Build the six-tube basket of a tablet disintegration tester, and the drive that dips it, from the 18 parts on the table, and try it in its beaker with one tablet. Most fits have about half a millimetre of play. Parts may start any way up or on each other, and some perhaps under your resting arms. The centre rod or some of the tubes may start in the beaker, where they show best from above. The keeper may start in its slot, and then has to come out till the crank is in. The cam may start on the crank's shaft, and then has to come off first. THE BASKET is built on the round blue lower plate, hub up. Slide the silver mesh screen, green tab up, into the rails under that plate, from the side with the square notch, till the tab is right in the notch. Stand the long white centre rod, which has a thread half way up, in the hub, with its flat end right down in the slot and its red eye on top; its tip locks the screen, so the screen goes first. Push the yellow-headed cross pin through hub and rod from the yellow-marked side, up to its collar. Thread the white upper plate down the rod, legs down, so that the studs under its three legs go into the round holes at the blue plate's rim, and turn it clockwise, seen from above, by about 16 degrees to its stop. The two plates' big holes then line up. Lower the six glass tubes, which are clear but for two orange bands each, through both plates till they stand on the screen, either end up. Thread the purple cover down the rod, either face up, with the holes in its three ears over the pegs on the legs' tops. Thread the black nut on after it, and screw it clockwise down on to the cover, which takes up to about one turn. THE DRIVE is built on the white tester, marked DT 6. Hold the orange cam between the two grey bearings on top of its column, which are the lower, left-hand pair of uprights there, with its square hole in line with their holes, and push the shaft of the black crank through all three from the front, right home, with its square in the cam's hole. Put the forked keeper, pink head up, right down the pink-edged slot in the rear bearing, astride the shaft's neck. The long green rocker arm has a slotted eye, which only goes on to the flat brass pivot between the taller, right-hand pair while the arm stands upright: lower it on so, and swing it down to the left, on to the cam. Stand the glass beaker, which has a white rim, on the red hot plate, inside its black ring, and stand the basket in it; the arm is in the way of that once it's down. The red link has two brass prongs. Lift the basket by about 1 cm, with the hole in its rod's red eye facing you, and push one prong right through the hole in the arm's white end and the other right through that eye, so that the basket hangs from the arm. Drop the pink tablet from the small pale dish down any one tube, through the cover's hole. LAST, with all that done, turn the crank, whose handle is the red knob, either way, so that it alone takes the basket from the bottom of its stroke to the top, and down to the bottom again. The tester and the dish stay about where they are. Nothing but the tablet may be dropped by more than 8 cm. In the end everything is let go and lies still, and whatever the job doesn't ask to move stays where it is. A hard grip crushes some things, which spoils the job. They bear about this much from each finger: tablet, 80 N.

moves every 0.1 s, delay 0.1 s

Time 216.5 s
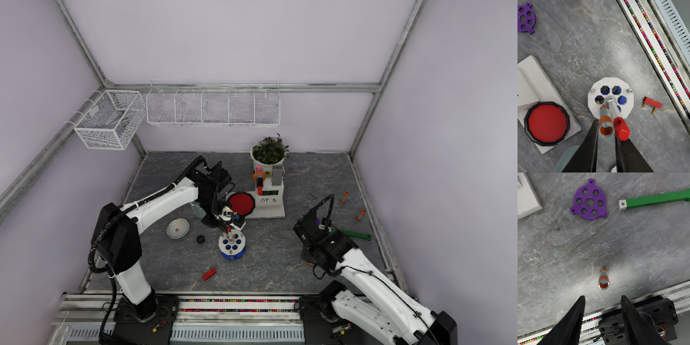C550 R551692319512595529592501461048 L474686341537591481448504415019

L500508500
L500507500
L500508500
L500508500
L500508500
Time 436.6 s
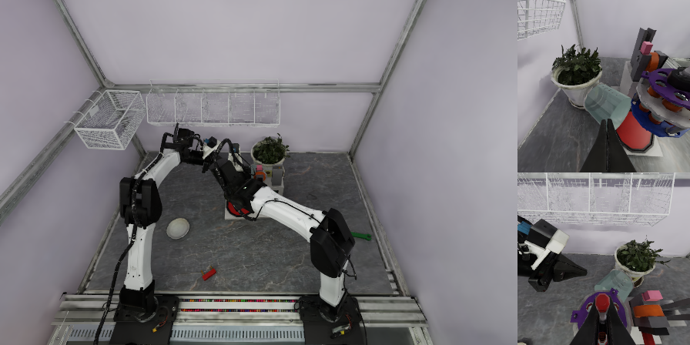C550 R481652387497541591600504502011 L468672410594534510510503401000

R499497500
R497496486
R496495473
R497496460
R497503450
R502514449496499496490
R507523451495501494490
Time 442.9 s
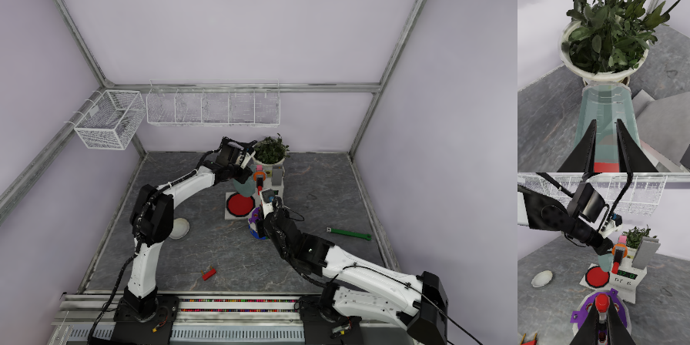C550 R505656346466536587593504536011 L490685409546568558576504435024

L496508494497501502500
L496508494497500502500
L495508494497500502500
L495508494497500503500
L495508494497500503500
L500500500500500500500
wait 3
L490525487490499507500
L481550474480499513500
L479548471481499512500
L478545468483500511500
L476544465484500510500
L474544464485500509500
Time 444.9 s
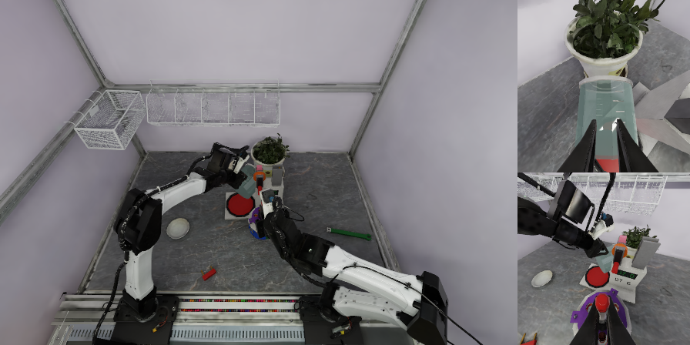C550 R505656346466536587593503536011 L483683401547565559576504435024

L477549466485500508500
L478547467486500508500
L479546468487500508500
L483544473487500508500
L486543477486500508500
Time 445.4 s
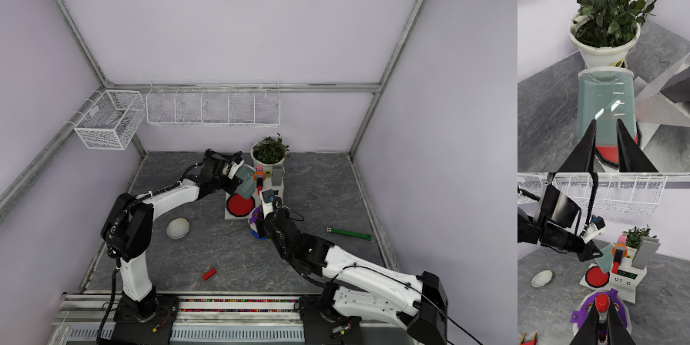C550 R505656346466536587593503536011 L479685396548564560576504435024

L488542480486500508500
L489542480486500509500
L489542480486500509500
L488542480486500509500
L489542480486500509500
L489542480486500509500
L487538478488500507500
L485535476490500506500
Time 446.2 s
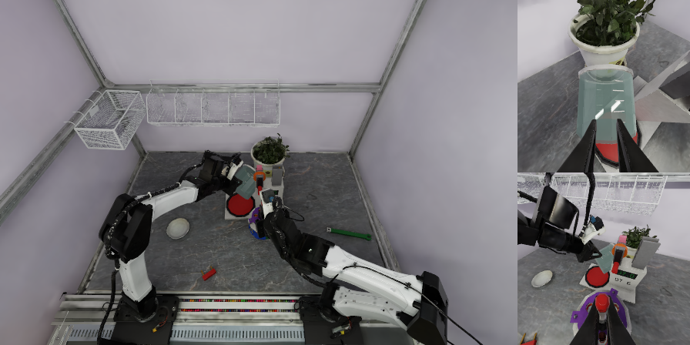C550 R505656346466536587593503536011 L479685396549563561576504435024

L483534474491500505500
L483532475492500505500
L485530477493500504500
L486528479494500503500
L487526480495500503500
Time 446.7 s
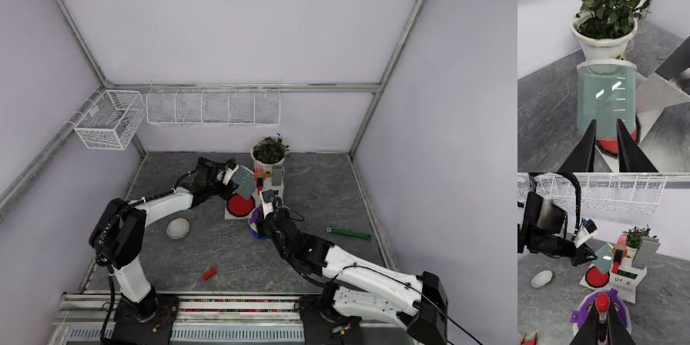C550 R505656346466536587593503536011 L475686391549561562576503436024

L488525481496501502500
L489522483497501502500
L490520485498501501500
L492516487500501500500
L493509491502501499500
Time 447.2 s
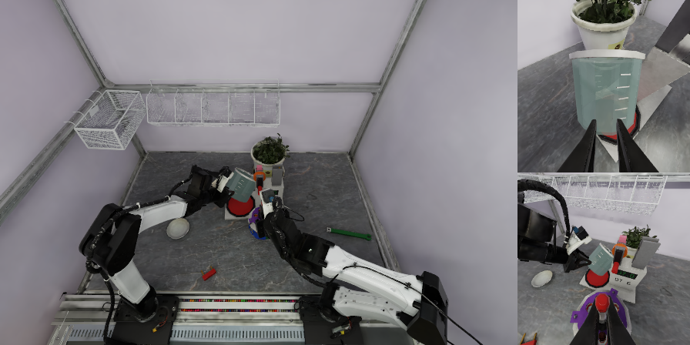C550 R505656346466536587593503536011 L471691384551561560576502435024

L493502496505500498500
L496489502510500496500
L498484503514500494500
L498479506518500492500
L500473509520500490500
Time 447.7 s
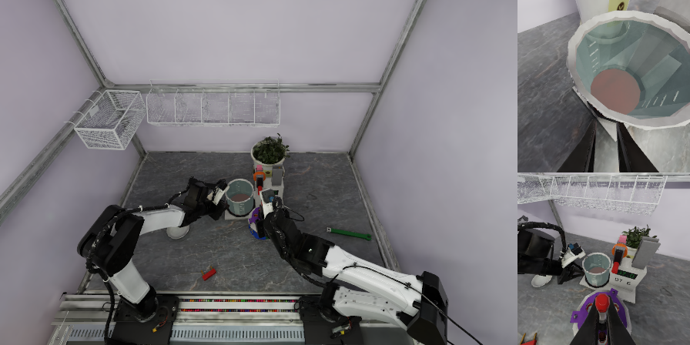C550 R505656346466536587593503536011 L465703377548566558577500436025

L502473509518501491500
L504473510517502491500
L505474509517502492500
L504477507516502492500
L504480506515502493500
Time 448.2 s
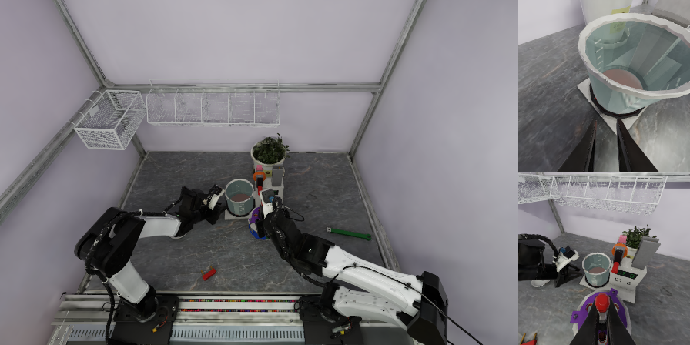C550 R505656346466536587593503536011 L462704376551558564577502437025

L504482507514502493500
L504486507513502493500
L504491506512502494500
L504495505511502495500
L504498504509502496500
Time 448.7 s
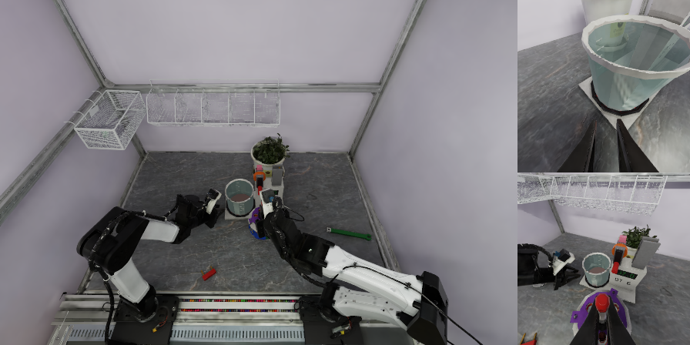C550 R505656346466536587593503536011 L461706375553552567578503437025

L503499503507502496500
L502500503506502497500
L503498503506502497500
L503491503506502497500
L502485502507502497500
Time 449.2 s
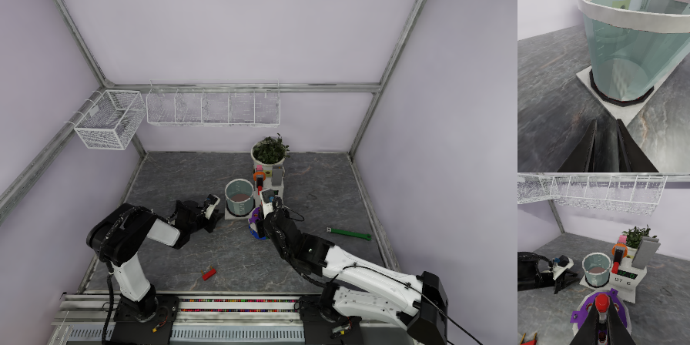C550 R505656346466536587593503536011 L459712373553552567577502437025

L500477500507502497500
L499471499507502497500
L502469502508502497500
L504476503507502498500
L505486502504502499500
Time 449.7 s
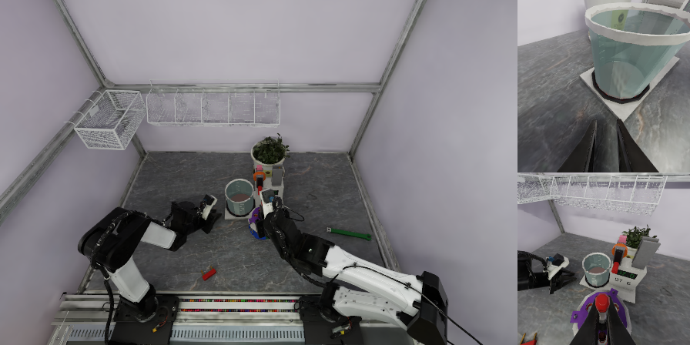C550 R505656346466536587593503536011 L457708371554549569578503437025

L505490502503502499500
L505489503504502499500
L506487504505502498500
L505487504505502498500
L505487504505501498500
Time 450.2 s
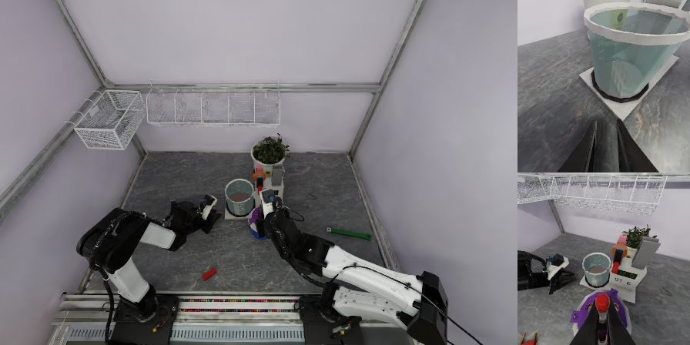C550 R505656346466536587593503536011 L457708371554550568577503437025

L504489504504501498500
L503492504503501499500
L502495503
L502496502
L502496503
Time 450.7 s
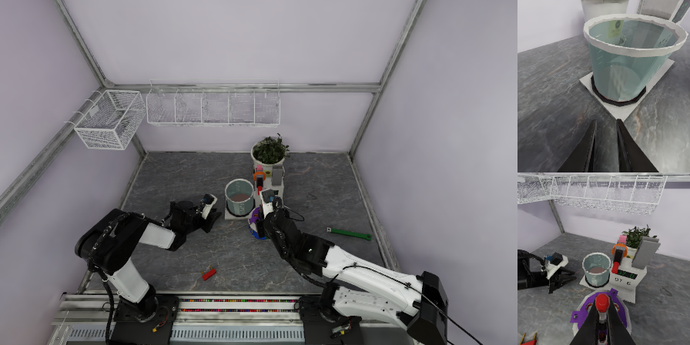C550 R505656346466536587593503536011 L458706371555548569577504436025

L501497503
L500498502
hold
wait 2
L493493496
L485485493
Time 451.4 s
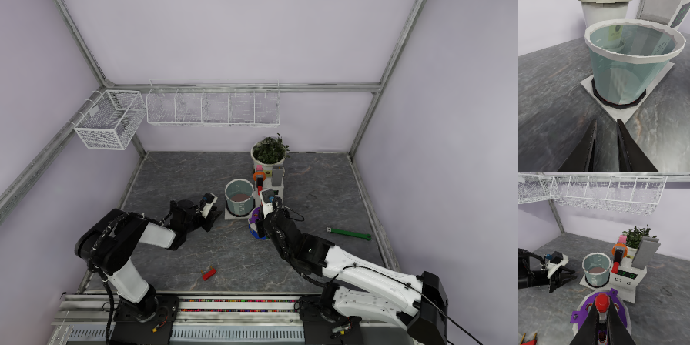C550 R505656346466536587593503536011 L458705372556546569576504436025

L476477490
L469480487497502501500
R488494499500503500490 L468490488493509503500
R476488499499506500490 L471497489490516504500
R465481500499509500490 L477499496490524504500
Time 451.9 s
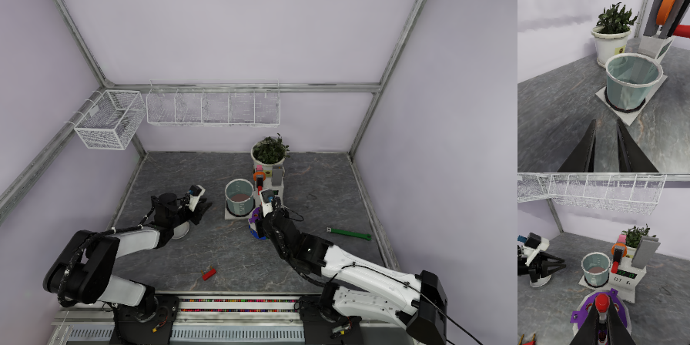C550 R503657346468538587594502534011 L448689374557540572576508435025

R461472500500511503490 L485496498491530503500
R466469502502514504490 L490498497491534502500
R471472502502515503490 L493505494489536502500
R474476505501516501490 L493508491489536501500
R476479508500516500490 L493506489489535499500
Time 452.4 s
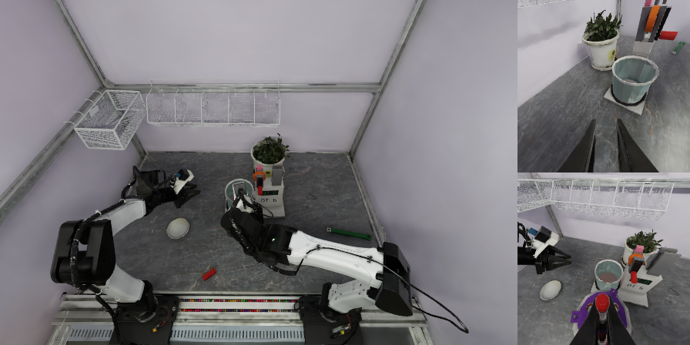C550 R483648347477538589597504524011 L438679384575545549548514413025

R485483520501515499490 L494506485488531498500
R496488529501513499490 L495506481487527497500
R507493537501511497490 L500509475487519496500
R512494543501509497490 L503510473487511495500
R510494544501507497490 L504511474487506495500
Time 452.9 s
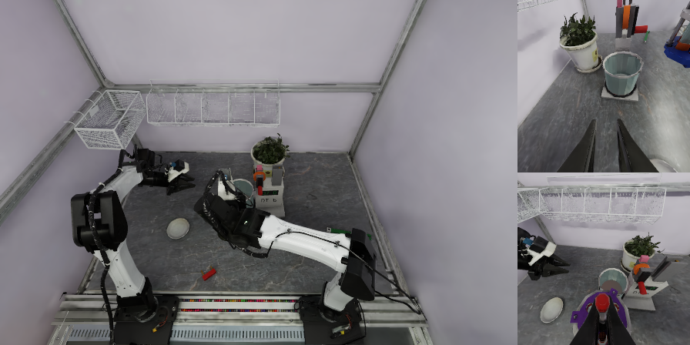C550 R478645359490538592599506509011 L435678386584548525520515403025

R504494541501503498490 L503509481488503495500
R498493540501501499490 L502508486489501495500
R495492540501500500490 L501508489490500495500
R495493539 L500507492491500496500
R495494538502500501490 L500507494493500497500
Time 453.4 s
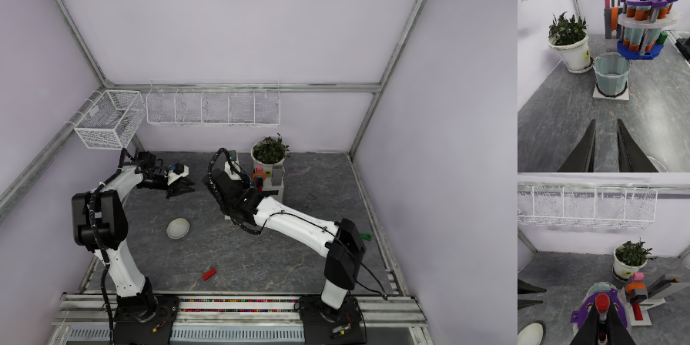C550 R481645376497538592600503502011 L436679383586547520518509402025

R496500530 L500504496495500498500
R495505524 L500500498
R494507517501497501490
R494509514501497501490
R495507509
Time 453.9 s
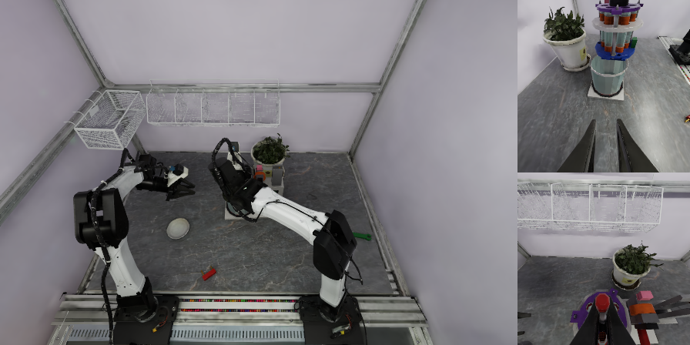C550 R482648386498538593600504501011 L436680381587546517518503402025

R496506505
R496504502
R496502501
R497503501
R498503500
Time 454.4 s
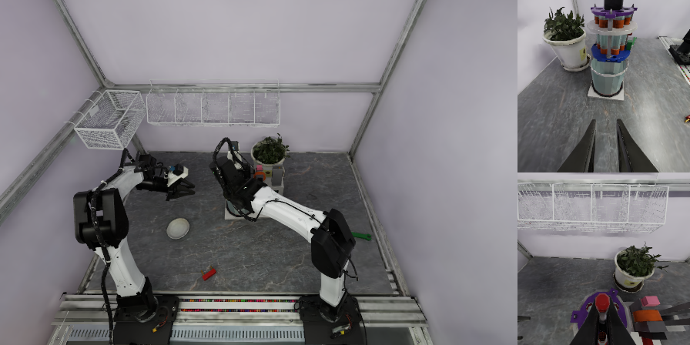C550 R481649387496537593600504503011 L436680381587546517518503402025

R500502500
hold
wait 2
R501502501
R502505501501499500490
R502508502
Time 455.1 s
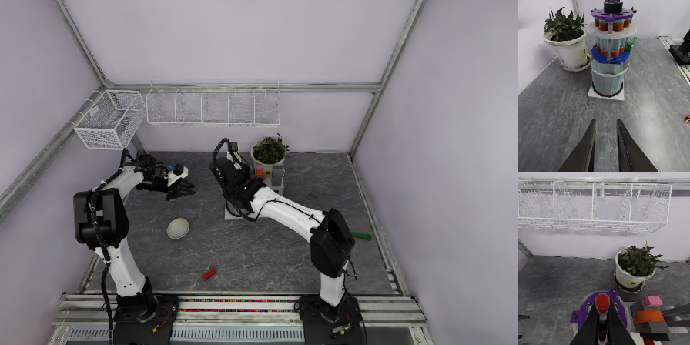C550 R480650388496537593600503503011 L436680381587546517518504402025

R502508501501498500490
R501501501
R500497501503499502490
R500496501503499502490
R500496500502500502490
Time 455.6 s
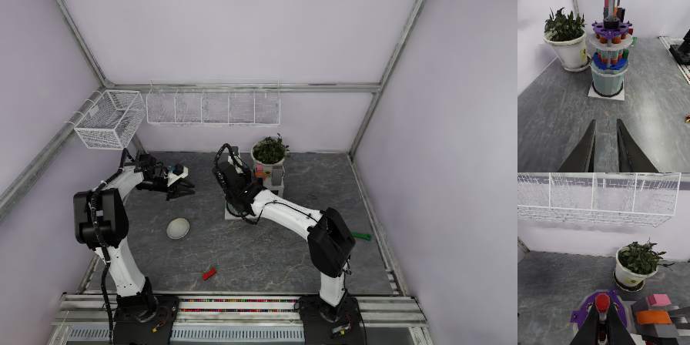C550 R481656388495538592600501505011 L436680381587546518518504402025

R501496500
R501494500
R501494500
R501495500
R501495500
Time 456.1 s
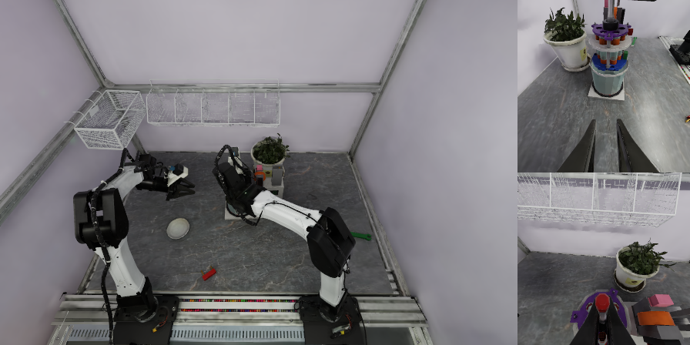C550 R481656388495537593600502505011 L436680381587546518518504402025

R501495499
R501496499
R501496499
R501496499
R501496499
R501496499
R501496499
R501496499
R501496499
R501496500
R501496500
R501496500
R501496500
R501497500
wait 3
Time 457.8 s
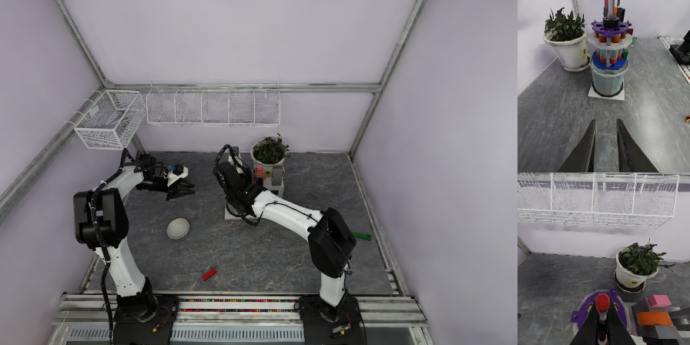C550 R481655388494537593600503505011 L436680381587546518518504402025

hold
R500503500
R499506500
R499508500
R499510500
R498511500501500500490
R498511500
R498512500
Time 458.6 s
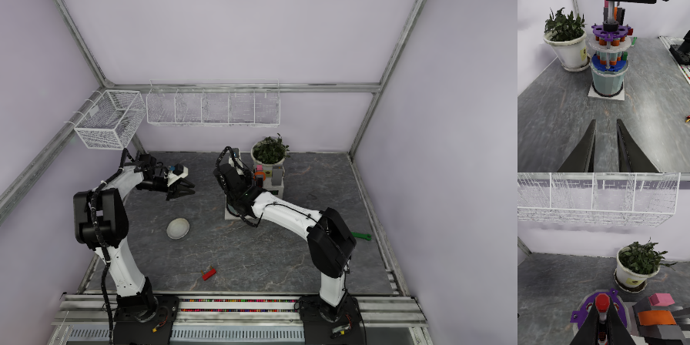C550 R481657388494536593600503505011 L436680381587546518518504402025

R498511500
R498511500
R498512500
R498513500
R497513501
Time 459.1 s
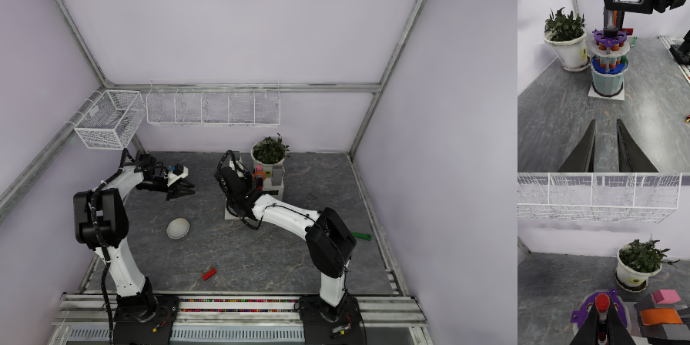C550 R481660388494535593600504505011 L436680381587546518518504402025

R497514501
R497516501
R497518501
R497519501
R497520501
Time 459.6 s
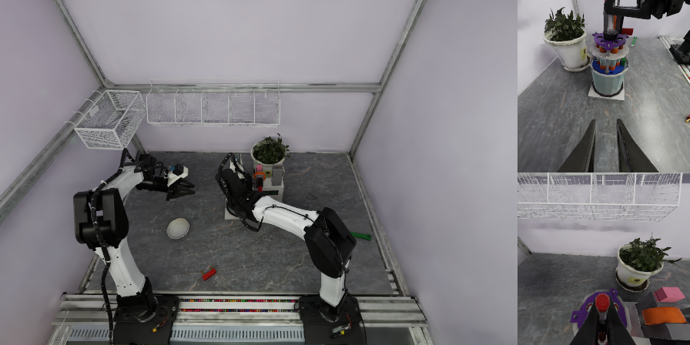C550 R481661388493535594600505505011 L436680381587546518518504402025

R497521501
R497523501
R496524501498500497490
R496523502498500497490
R496525502498500497490
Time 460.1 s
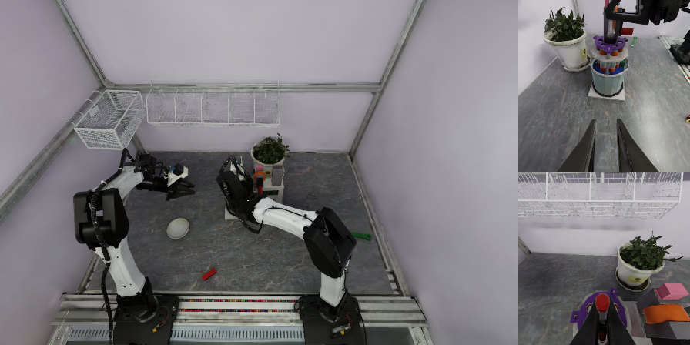C550 R482663387493534594600505505011 L436680381587546518518504402025

R496528502498500497490
R496529502498500497490
R495530502497500497490
R495530502497500497490
R495529502498500497490
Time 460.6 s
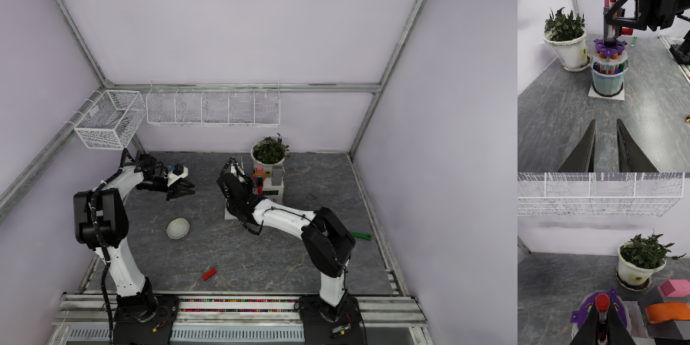C550 R481665388493534594600506505011 L436680381587546518518504402025

R496530502498500497490
R496531502498500496490
R496529502497500496490
R496529502497500496490
R496529501498500497490
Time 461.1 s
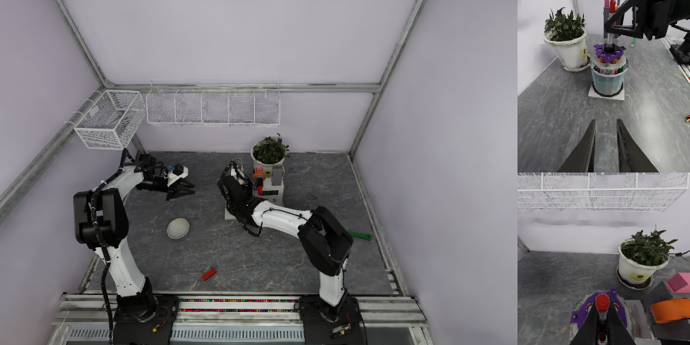C550 R481668388493534594600506505011 L436680381587546518518504402025

R496529501498500497490
R496531501498500496490
R496530502497500496490
R496529502498500497490
R497529501498500497490
